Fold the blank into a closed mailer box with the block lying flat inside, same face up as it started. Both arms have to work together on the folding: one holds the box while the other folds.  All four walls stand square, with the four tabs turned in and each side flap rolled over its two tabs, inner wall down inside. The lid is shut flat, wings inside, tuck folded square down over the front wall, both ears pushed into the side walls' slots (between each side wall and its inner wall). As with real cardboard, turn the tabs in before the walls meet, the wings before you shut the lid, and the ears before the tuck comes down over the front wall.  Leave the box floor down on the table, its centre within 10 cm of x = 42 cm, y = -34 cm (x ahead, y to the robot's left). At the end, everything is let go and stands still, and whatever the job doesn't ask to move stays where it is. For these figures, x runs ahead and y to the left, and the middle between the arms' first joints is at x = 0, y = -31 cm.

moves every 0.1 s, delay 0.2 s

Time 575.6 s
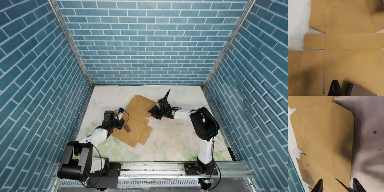C550 R516715378442571540562570464041 L463706361531569566589503455000

R504504498501500500500 L500511501
R508508496502500501500 L500523502
R508515496 L500531502
R507520497 L499529502501501500500
R504517500 L500512506504501499500
R502514500 L499505507506501499500
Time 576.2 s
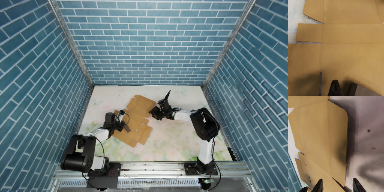C550 R517717377442571541562571465041 L463717360530572562589502455000

R503515498 L499504505506501499500
R504517497 L499508501504501499500
R504518496 L499507500503502499500
R504518496 L499507499
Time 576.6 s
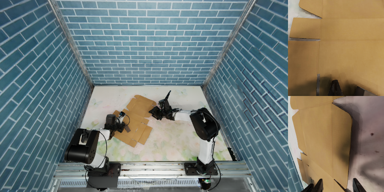C550 R517716378441568543561573467041 L463720361531569566589503455000

R505519495 L498510496
R505518495 L498512494
R505519495497500499500 L497515492
R504518496 L497518490496501501500
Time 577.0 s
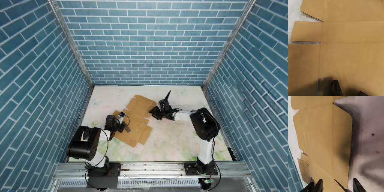C550 R517716378441568543561573468041 L463720362532565568589504454000

R504518496497500499500 L496519488495501501500
R504518496497500499500 L496519487493500501500
R504518496497500499500 L496519486492500502500
R504518496497500499500 L496519486492500502500
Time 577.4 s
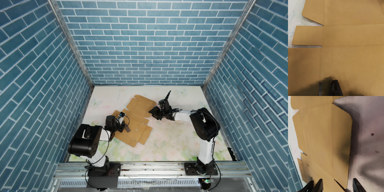C550 R517716378441568543561573468041 L463720364533562571589505454000

R504518496497500498500 L496519486492500502500
R503515496 L496519486491500502500
R502507497 L496519485491500502500
R501504498 L496519485491500502500
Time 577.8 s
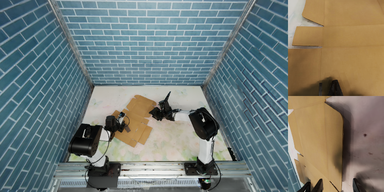C550 R518719377442569542561572466041 L463720364533562571589505454000

R501505498 L496519485491500502500
R501505498 L496519485491500502500
R501505498 L496519485491500502500
R501505498 L496519485491500502500
R501505498 L496519486491500502500
R501504498 L496517487492500502500
R501504498 L496517487492500502500
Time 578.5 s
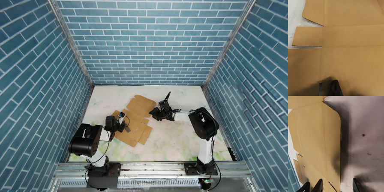C550 R518719377442569542561572467041 L463720364533562571588505454000

R501504498 L496517487492499501500
R501504498 L496517487492499501500
R501504498 L496517487492499501500
R501504498 L496517487491499501500
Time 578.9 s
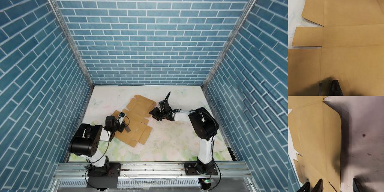C550 R518719377442569542561572467041 L463720364534562571588506453000

R501504498 L496517487491499502500
R501504498 L496517487491499502500
R502504498 L496517487491499502500
R502504498 L496517487491499501500
R502504498 L496517487491499501500
R502504498 L496517487491499501500
R502504498 L496517487491499502500
R498503499 L496517487491499502500
R495501501 L496517487491499501500
R493500503 L496517487491499501500
R490499504 L496517487491499501500
R490498504 L496517487491499502500
R490498503 L496517487491499502500
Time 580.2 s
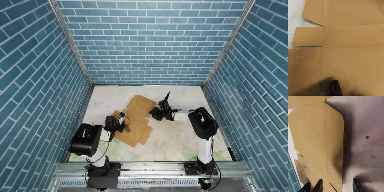C550 R516719379441569542561572467041 L463720364534562571588506453000

R490497503 L496517487491499502500
R489497503 L496517487491499501500
R489496503 L496517487491499501500
R489496503 L496517487491499501500
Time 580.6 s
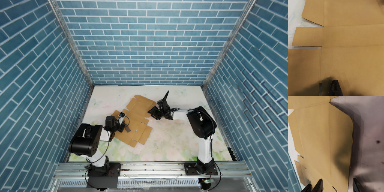C550 R515719380441569541561572467041 L463720364534562571588506453000

R491496502 L496517487491499502500
R493496501 L496517487491499502500
R495496500 L496517487491499502500
R495496501 L496517487491499501500
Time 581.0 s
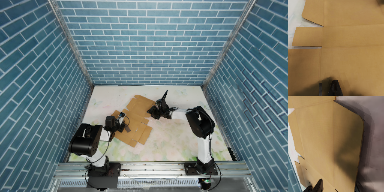C550 R513719381441570541562571467041 L463720364534562571588506453000

R495496500 L496517487491499501500
R495495501 L496517487491499501500
R495496500 L496517487491499502500
R495496500 L496517487491499502500
R495496500 L496517487491499502500
R495496500 L496517487491499501500
R495496501 L496517487491499501500
R496496501 L496517487491499501500
R497496501 L496517487491499502500
R497496501 L496517487491499502500
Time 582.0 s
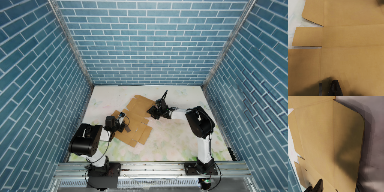C550 R513719381442571541562571466041 L463720364534562571588506453000

R497496501 L496517487491499502500
R497496501 L496517487491499501500
R497495501 L496517487491499501500
R497495501 L496517487491499501500
R497496501 L496517487491499502500
R498496501 L496517487491499502500
R498496501 L496517487491499502500
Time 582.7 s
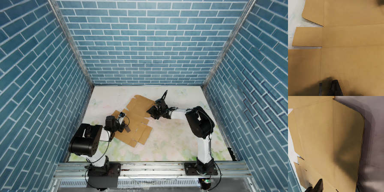C550 R512719380443571541562570465041 L463720364534562571588506453000

R498496501 L496517487491499501500
R498496501 L496517487491499501500
R498496501 L496517487491499501500
R498496501 L496517487491499502500
R498495501501500501460 L496517487491499502500
R498494501501500501460 L496517487491499502500
R497493503502500502481 L496517487491499501500
R501498501 L496517487491499501500
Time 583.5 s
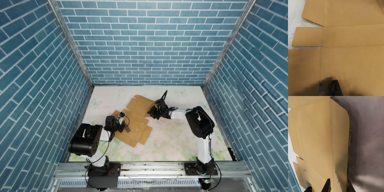C550 R512718381442570541561571466003 L463720364534561571588506453000

R501498501 L496517487491499501500
R501498501 L496517487491499502500
R501498501 L496517487491499502500
R501498501 L496517487491499502500
R501498501 L496517487491499501500
R501498501 L496517487491499501500
R501498501 L496517487491499501500
R501498501 L496517487491499502500
R501498501 L496517487491499502500
R500498500 L496517487491499502500
L496517487491499501500
R500498500 L496517487491499501500
R501498501 L496517487491499501500
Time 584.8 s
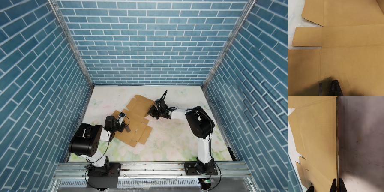C550 R512718381442570541561571465003 L463720364534562571588506453000

R500498501 L496517487491499502500
R500498500 L496517487491499502500
R500498500 L496517487491499502500
R500498500 L496517487491499501500
R500498501 L496517487491499501500
R500498500 L496517487491499501500
R500498500 L496517487491499502500
R500498500 L496517487491499502500
R501498501 L496517487491499502500
R501498501 L496517487491499501500
R500498500 L496517487491499501500
R500498500 L496517487491499501500
R500498500 L496517487491499502500
R500498500 L496517487491499502500
R500498500 L497506488491499502500
R500498500 L497494489491499501500
R500498500 L498484489491499501500
R500498500 L499475493494499501500
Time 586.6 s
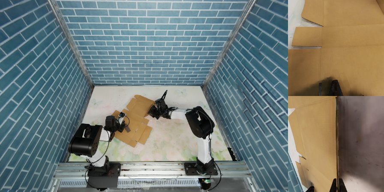C550 R512719381442570541561571465003 L463720362533564569588505453000

R504494504500499500498 L501464503
R508491507500497500498 L502453511
R516490515500493500498 L503448515505500499500
R526489524500490500498 L504447514505500499500
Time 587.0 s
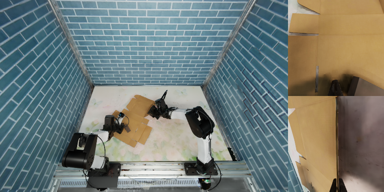C550 R512719381442570541561571466003 L462716358531572563589502454000

R532489532501487500498 L516458513505507499500
R531493533501484500498 L528468514505513499500
R519499522501484500498 L529476513506514498500
R517502516500482501498 L534478514506518497500
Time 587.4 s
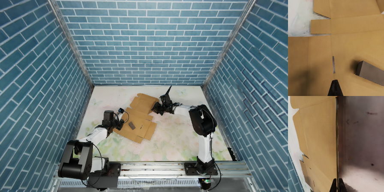C550 R523715391440570538564571469003 L464707360533572561587502451000

R518502516499481501498 L538476516507520497500
R514500515499483502498 L535473518509518496500
R520500517500483502498 L539471518510520495500
R524501517499482502498 L540473517509522495500
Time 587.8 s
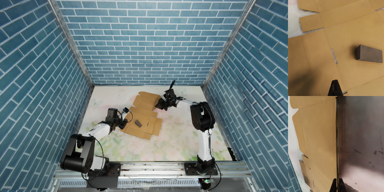C550 R532716399436571529568570478003 L473708361543574552577500436000

R517500513499483502498 L536473517509519495500
R518503512499483502498 L540473517509521495500
R519505508498483502498 L543473515508523495500
R515508507497484503498 L550473517508527495500
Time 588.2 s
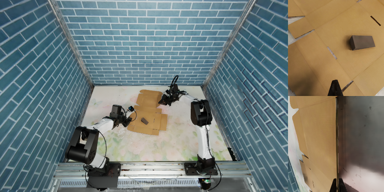C550 R539716406433571523570570486003 L480707363551574545567500425000

R514511503497486503498 L552474516508528494500
R508509495496490503498 L552475513507529494500
R501505491496493503498 L549476511506527494500
R497502491497495503498 L538476508506521494500
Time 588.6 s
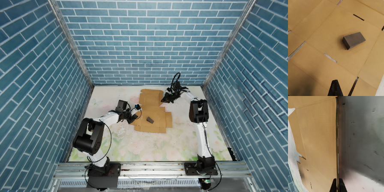C550 R545718412431571516571570494003 L493706367561573531546499411000

R496502493498496503498 L532481505506518494500
R497502494498496503498 L528485504505516494500
R497502495498497503498 L527486507505515494500
R496502495498497503498 L522488507505511494500
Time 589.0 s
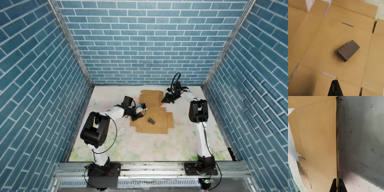C550 R545718410431571514571570495003 L501706368566572520530499405000

R497502495498497503498 L516488506506508494500
R497502495498497503498 L513488506506506494500
R497502495498497503498 L513489507506505494500
R497502496498497503498 L513490507506504494500
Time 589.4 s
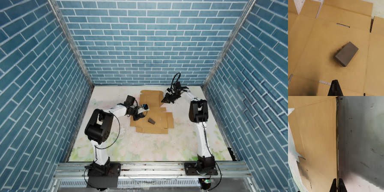C550 R545718410431571514571570495003 L503709368567573514523498403000

R497502496498497503498 L513490508506504493500
R497501497498498503498 L513490508507503493500
R497501498498498503498 L512489507506503493500
R497501498498499503498 L511487506506503494500
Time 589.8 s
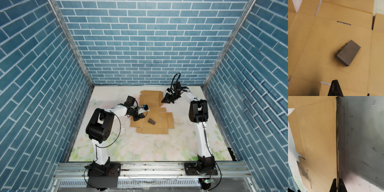C550 R545718410431571513571570496003 L503711368567572514523498403000

R497501498498499503498 L511485506505503494500
R497501498498499503498 L511485506505503494500
R497501498498499503498 L511485506505503494500
R497501498498499503498 L511485506505503494500
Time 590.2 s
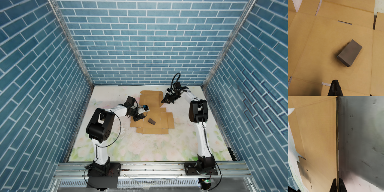C550 R545718410431571513571570496003 L503711368567572515523498403000

R497501498498499503498 L511485506505503494500
R497501498498499503498 L511485506505503494500
R497501499499499502498 L510486506505503494500
R498501499 L508488505505502496500
L505490505504501497500
L504492504503501498500
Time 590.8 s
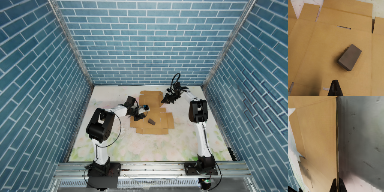C550 R544718409429570512570571495003 L505710369570569515521500402000

L503493504
L502493503
L502493504
L502494504
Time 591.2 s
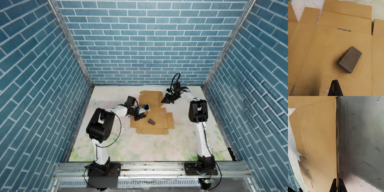C550 R544718409429570512570572495003 L506709369571569515520500402000

L502494504
L502494504
L502494504
L502494504
L502494504
L502494504
L501495503
L500497501
hold
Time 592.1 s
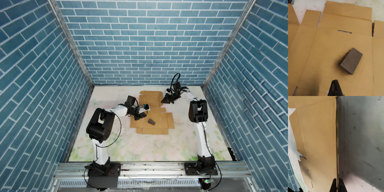C550 R544718409429569511569572495003 L506708370572568516520501402000

hold
L499507494
L498515489
L497524483
L496528479
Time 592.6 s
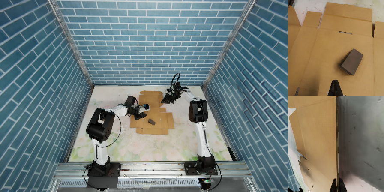C550 R544718409429569511569572495003 L506709370572567516520503402000

L499523485500500500500
L502518490
L506514495
L508514495
